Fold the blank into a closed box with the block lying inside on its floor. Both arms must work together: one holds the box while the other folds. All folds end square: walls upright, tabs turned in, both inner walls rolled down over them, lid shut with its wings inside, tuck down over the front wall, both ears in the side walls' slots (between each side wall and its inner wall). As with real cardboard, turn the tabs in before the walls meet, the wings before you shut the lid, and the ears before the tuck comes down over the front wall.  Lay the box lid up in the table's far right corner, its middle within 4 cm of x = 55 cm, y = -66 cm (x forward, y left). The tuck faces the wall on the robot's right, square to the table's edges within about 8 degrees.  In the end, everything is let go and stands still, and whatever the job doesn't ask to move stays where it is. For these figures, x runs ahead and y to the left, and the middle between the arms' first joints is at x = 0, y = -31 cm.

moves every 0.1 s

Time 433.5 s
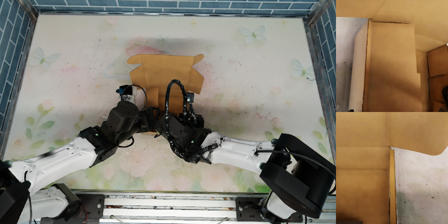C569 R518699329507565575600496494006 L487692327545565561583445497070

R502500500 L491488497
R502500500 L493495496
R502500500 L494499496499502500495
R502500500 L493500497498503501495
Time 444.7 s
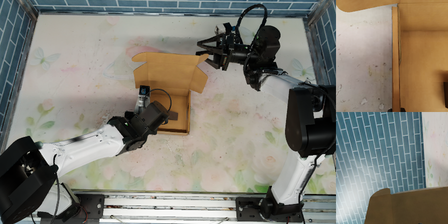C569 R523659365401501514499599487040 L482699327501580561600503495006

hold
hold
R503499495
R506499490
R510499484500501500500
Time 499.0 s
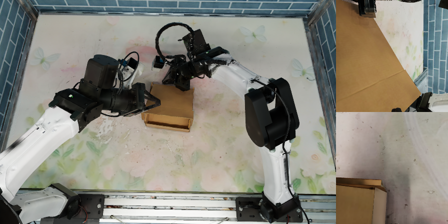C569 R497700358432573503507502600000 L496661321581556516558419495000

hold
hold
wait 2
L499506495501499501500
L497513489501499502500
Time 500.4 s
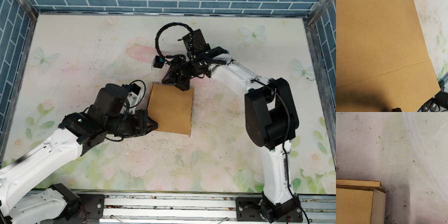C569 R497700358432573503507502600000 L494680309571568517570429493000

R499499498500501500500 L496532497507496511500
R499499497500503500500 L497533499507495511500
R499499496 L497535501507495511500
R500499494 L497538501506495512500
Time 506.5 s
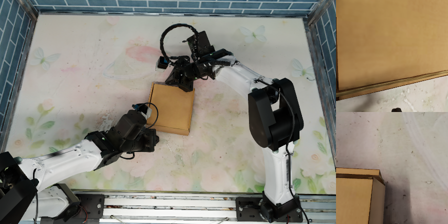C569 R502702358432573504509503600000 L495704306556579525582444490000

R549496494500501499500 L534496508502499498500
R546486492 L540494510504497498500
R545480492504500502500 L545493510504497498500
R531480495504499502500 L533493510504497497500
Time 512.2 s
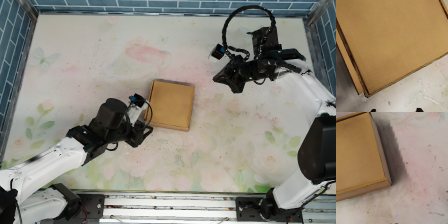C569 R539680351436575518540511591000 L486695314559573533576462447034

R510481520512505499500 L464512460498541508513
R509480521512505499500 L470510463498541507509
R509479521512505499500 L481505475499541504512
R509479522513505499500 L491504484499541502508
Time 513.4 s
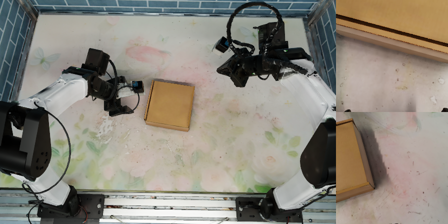C569 R541675356439574529544501590000 L470701340551586509510504401079

L511506486493524498500
L514508480491519497500
L517508476489514497500
L520509479488512496500
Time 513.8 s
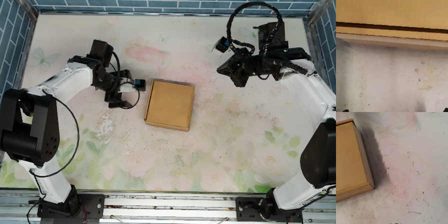C569 R541675356439573529544501590000 L470703346548587506495510401081

L519507475487510495500
L520506470486507495500
L522506465486506494500
L524506465486506494500
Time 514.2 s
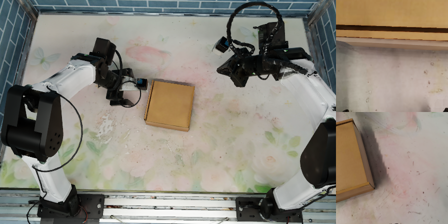C569 R541675356439574529544501590000 L471704348548588506492511401081

L525508466485505494500
L524509466485504494500
L524510466485504494500
L522508467485503494500
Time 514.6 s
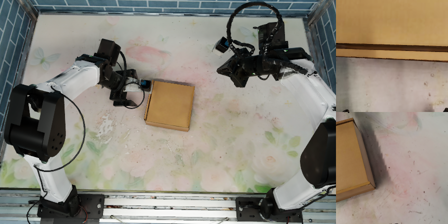C569 R541675356439574529544502590000 L474705347548588506490512401081

L519507466485503494500
L516507466484503494500
L515507465484503495500
L515507465484503495500
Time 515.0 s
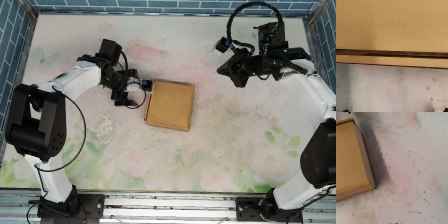C569 R541675356439574529544502590000 L475705347548587506490512401081

L515507465484503495500
L513506467485503495500
L509504472487502495500
L506500479490501495500
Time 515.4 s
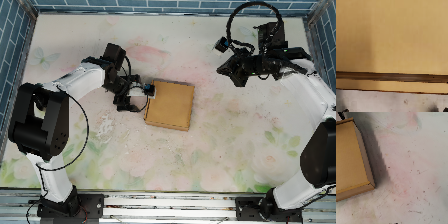C569 R541675356439574529544502590000 L478707341549587497488503401081

L504498487493500496500
L503497493496500497500
L502498497
hold
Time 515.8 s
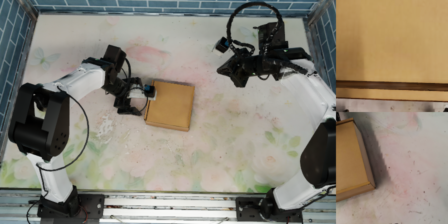C569 R541675356439574529544502590000 L479707339552585493489498401081

hold
L500500502
L499500502
L499500502
L499500502
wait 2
R496507492501496502514
R493514483501493504513
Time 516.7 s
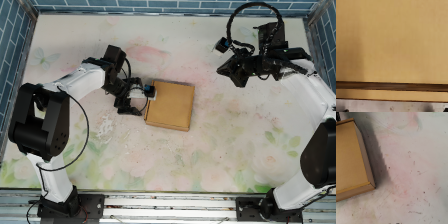C569 R541676355438573528543501590007 L479707339552585492489498401081

R490524472501489506531
R489528465502486507521
R489523469504486507512
R489521470505486508521
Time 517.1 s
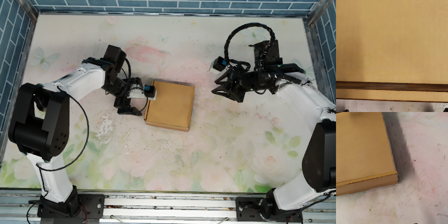C569 R539686345432571520533505594037 L479707339552585492489498401081

R489521470506486508521
R489521470505486508511
R488523475504488507507
R486524480504490507507
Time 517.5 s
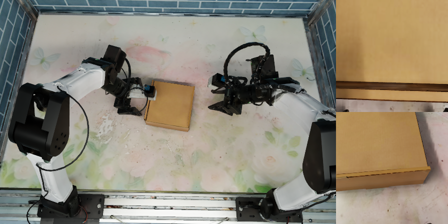C569 R537693337426566514522503598057 L479707339552585492489498401081

R482528485503493505500 L498501500501501504500
R479533489501495504500 L497502500502502509500
R477534492500497502500 L496502500502502514492
R478533492 L497500501503503518492
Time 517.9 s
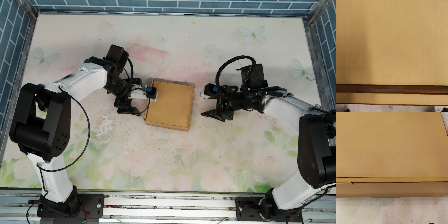C569 R531700335424564512515500599059 L478707339545589493486499401076

R481526492 L500499501503502518492
R485521493498502501500 L501500501501501516500
R487517495497503500500 L505502500500500511500
R488516496497503499500 L509503501499498507500
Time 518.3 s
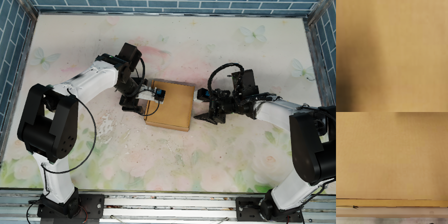C569 R525703334422561512514498599059 L481707339533594495483500402071

R491516495496503498500 L512502500499498504500
R495517493496503498500 L514500500499498502500
R498517492495503498500 L514499500
R498517492495502498500 L515498499
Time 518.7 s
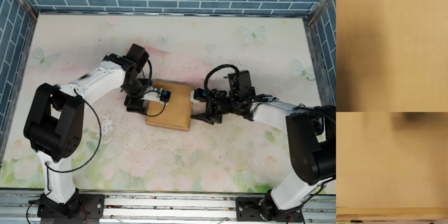C569 R523703334422561513515498599059 L483708338529595494483499401071

R498516492495502498500 L513499499
R499516491495502497500 L512498500
R500515491496501497500 L510498500
R500515491496501498500 L509498500
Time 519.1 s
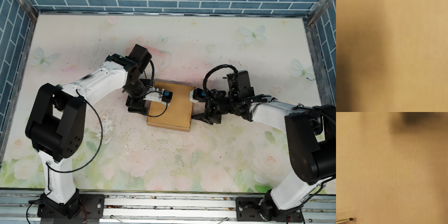C569 R522704334422561513516498599059 L484708338528596494484498401071

R507513489496501498500 L503498501
R514512486496501498500 L496497502
R518508487496501498500 L493497503500500496500
R520502490497501498500 L492497502500500494500
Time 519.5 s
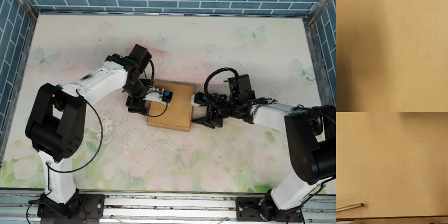C569 R525707331423563512516501599059 L484708338528596494484498401071

R523492488 L495496502499500488509
R521486484 L497495502499500485509
R519485480 L501492502499501484505
R513490482 L504490503501502487500
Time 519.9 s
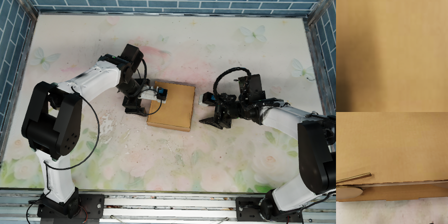C569 R530703330424564514518499598059 L483708338537592491486496401079

R509493486497498501500 L501492502501502489505
R507493490497498501500 L496495500501501490505
R507491493497498502500 L492497500501501491500
R506487497 L491497500501501492500
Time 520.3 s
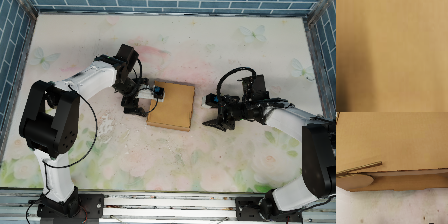C569 R533702327424564512517502599059 L483708338546588490485496401083

R505485500 L492496501502501494500
R504484500 L491496500502501494500
R504484500 L490497500502500495500
R503486499 L490497500502500496500
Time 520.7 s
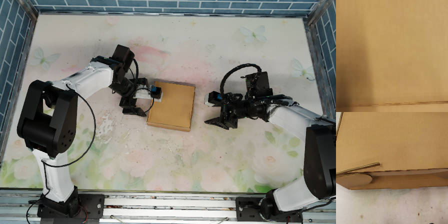C569 R534699328424564511517502599059 L483708339551585489484497401083

R502489499 L490497500
R501492498 L490497501
R500493498 L491497500
R500492499 L491497500
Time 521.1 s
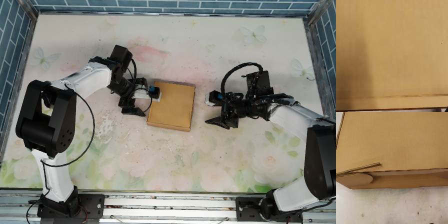C569 R534698328424564511516503599059 L482708339552585490484498401083

R500492499 L492497500
R500493499 L495496501
R500495500 L498496501
R500498500 L501497500
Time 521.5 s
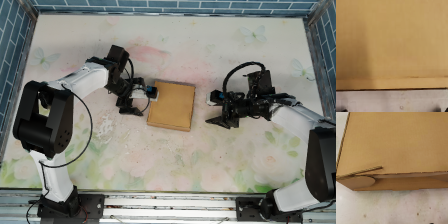C569 R534697328423563511516502599059 L480708339552585491484499401083

L501497499
L501498499
hold
hold
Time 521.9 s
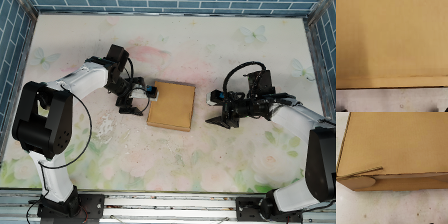C569 R534696328423563511516502599059 L480708339552585491484499401083

hold
R500499499496503501500 L497489497
R499498498491506502500 L492477494
R499497498485510504500 L492469497498498500500
R498495497480513505500 L493467501497495500500
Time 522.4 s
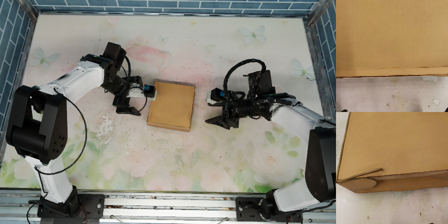C569 R534696328422562510520510597059 L479701338552585491484499401083

R498494498477515506507 L498473508494488501486
R498494499475515507506 L501479511491481502486
R498494499474516507506 L504483512488476503481
R498495499474516507500 L506483513487473504488
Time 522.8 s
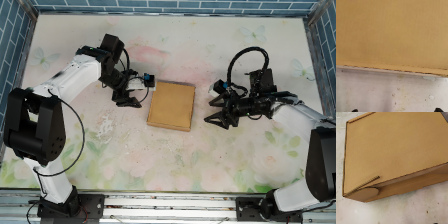C569 R534694328419559509532531590066 L478695340551586493499492400062

R498497498473516507500 L508484513487472504482
R498498498473516507500 L509486512487471504488
R498498499473516507505 L510489511486471504483
R497499499473515507505 L512491511486471504489
